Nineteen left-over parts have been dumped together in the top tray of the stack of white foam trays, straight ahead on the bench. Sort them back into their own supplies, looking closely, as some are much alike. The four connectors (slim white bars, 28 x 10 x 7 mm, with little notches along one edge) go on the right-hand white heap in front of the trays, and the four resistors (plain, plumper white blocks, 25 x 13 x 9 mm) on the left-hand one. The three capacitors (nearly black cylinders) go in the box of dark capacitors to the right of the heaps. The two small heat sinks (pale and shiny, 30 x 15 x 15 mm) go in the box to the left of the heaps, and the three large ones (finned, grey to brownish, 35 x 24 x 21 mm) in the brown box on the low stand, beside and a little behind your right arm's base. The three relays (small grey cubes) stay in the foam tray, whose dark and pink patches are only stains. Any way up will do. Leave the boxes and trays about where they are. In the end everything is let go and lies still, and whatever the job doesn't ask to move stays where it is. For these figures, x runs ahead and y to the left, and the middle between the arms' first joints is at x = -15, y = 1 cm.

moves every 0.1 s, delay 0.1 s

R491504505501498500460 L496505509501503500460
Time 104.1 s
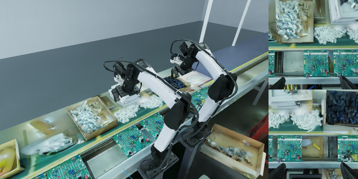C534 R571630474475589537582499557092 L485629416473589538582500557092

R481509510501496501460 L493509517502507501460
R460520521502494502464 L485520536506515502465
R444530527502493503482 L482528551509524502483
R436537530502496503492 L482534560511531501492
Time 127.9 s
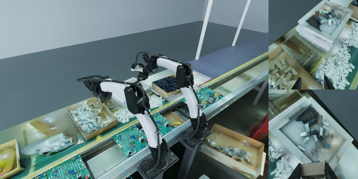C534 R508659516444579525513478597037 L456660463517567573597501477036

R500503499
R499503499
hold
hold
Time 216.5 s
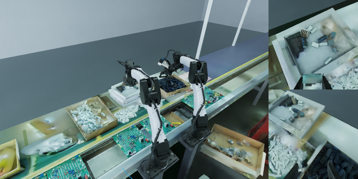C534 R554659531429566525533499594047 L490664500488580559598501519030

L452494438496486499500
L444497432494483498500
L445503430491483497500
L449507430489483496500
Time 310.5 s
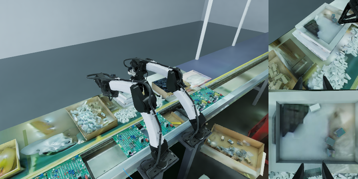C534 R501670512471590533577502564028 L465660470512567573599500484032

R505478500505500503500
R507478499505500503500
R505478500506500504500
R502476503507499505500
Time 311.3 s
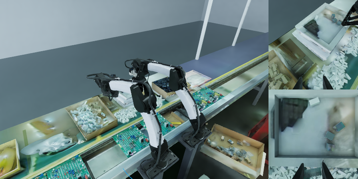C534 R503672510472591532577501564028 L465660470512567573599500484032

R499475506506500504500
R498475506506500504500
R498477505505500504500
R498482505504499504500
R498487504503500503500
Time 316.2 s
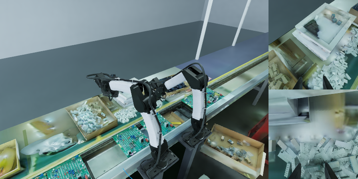C534 R531697494467583545583503555038 L465660470512567573599500484032

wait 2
R500485500
R500469499
R496444503504497503500
R487415514511494509500
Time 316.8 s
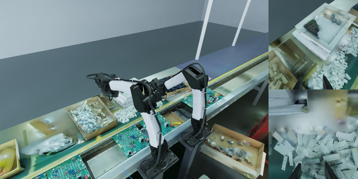C534 R534697490472588539583502555038 L465660470512567573599500484032

R467408530517488513500
R455418540518483513500
R443448546516479511500
R437474549515477510500
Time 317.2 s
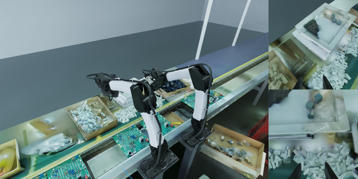C534 R522672503456574551577502564038 L465660470512567573599500484032

R434491550513476508500
R434493548513476508500
R434484548514478509500
R437480545513480509500
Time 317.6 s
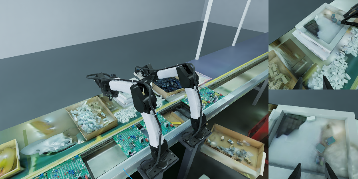C534 R501675521441565549563499578038 L465660470512567573599500484032

R445482538510484507500
R454487532507488504500
R465495522504492502500
R471498516503494502500
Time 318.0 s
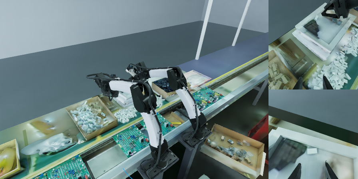C534 R487674534434559547556496583038 L465660470512567573599500484032

R481500509502495502500
R486500504502495502500
R490496500502495502500
R491492499502496502500
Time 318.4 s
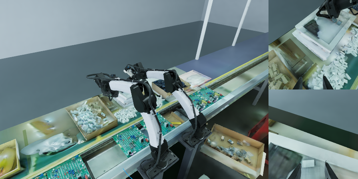C534 R484679537434559546555497583038 L465660470512567573599500484032

R492488498503496502500
R492488499503496502500
R492488498503496502500
R492488498503496502500
R493490498502496502500
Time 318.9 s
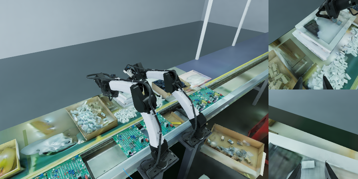C534 R484678538433558546554496584038 L465660470512567573599500484032

R495493498501497501500
R496498498
R498502498
R500506497
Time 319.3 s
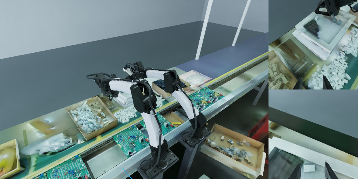C534 R482675538431556546552495585038 L465660470512567573599500484032

R500505498
R500502498
R500502498
R500502499
hold
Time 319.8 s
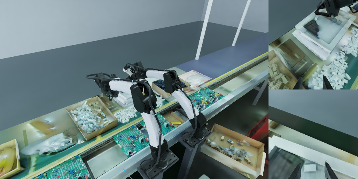C534 R482675537431557545552495585038 L465660470512567573599500484032

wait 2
R500509498
R499517496498500499500
R500524495497500497500
R500525497497501497500
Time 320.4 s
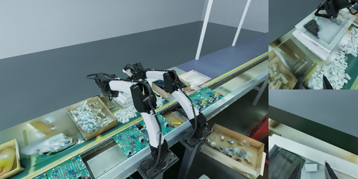C534 R482678537431557544551496586038 L465660470512567573599500484032

R501524498497501497500
R503523499497501497500
R503515500498501498500
R503508500
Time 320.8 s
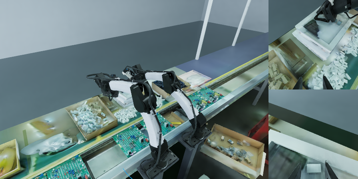C534 R481682536432560543551497586038 L465660470512567573599500484032

R503505501
R503505501
R503505501
R503505501
R502505501
R502505501
R503504501
R502504501
R502503501
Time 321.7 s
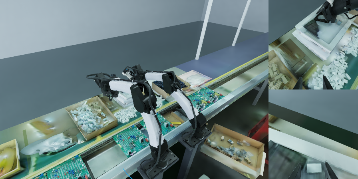C534 R481683536432560542551497586038 L465660470512567573599500484032

R502503501
R502503501
R502502500
hold
hold
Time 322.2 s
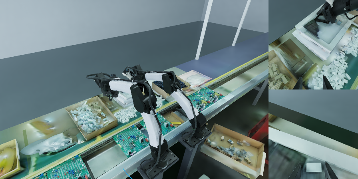C534 R482684536433561542551497586038 L465660470512567573599500484032

hold
R501500500500501501495
R501500500500500501495
R501500500499500500490
R502499499500500499490
R502498500500501499490
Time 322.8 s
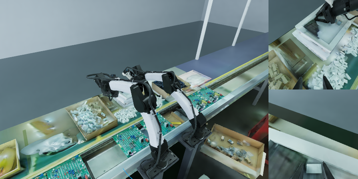C534 R481684536431559542550498586025 L465660470512567573599500484032

R502498501500501499493
R502481502503501501494
R502464502505501503495
R502447501507501505495
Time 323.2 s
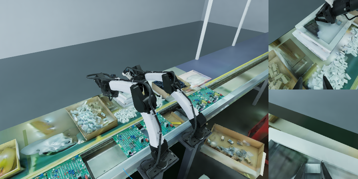C534 R482684535432560542551498586024 L465660470512567573599500484032

R500430500510500508505
R500427495509499507500
R501430489507499506500
R507443474502499500500
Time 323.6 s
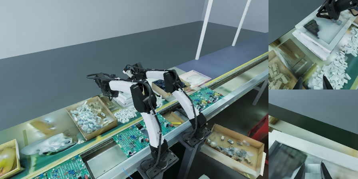C534 R484675534433560545553496585024 L465660470512567573599500484032

R511456460497499495500
R510463452495498491500
R507464450495498491500
R505465458498498494500
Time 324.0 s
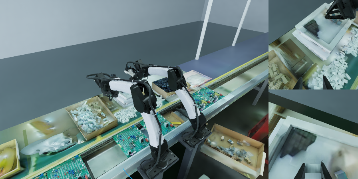C534 R491673519445576535552498585024 L465660470512567573599500484032

R504467465500499497500
R502471477
R499474484503500503500
R496474491503499504500
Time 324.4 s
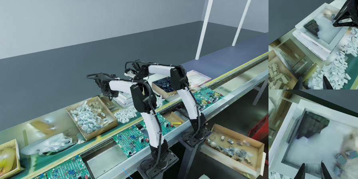C534 R495672510452582531551497586024 L465660470512567573599500484032

R492472496504499506500
R491471497504499506500
R491470497504499507500
R491470497504499507500
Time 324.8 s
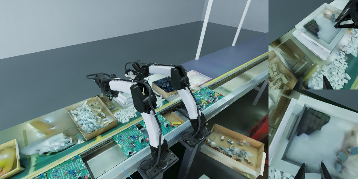C534 R495673509453582532552497585024 L465660470512567573599500484032

R490470497504498507500
R491473498504498506500
R493480500503499505500
R495487502502499504500
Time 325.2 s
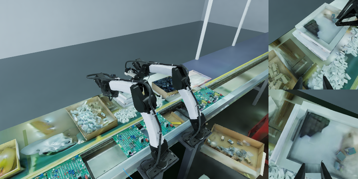C534 R494667508450580533551496586024 L465660470512567573599500484032

R496492502
R497494501
R497494501
R498496501
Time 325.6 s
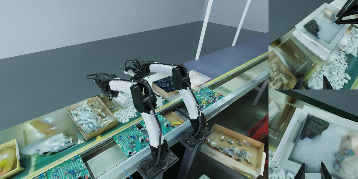C534 R493666509449579534551497586024 L465660470512567573599500484032

R499497501
hold
hold
hold
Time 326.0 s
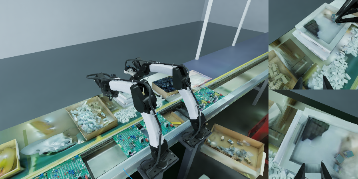C534 R493665509448578534551497586024 L465660470512567573599500484032

hold
R501496493
R500492485500498500500
R500492467500495500500
R501498449500491500500
R500510436500488500500
R501518430499485500500
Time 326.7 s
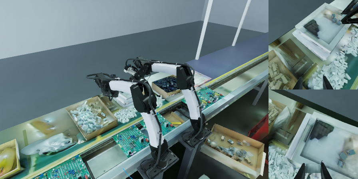C534 R492658497441574533545496589024 L465660470512567573599500484032

R503539427499483499500
R503555425500481500500
R505576440499484499500
R507589456498487497500
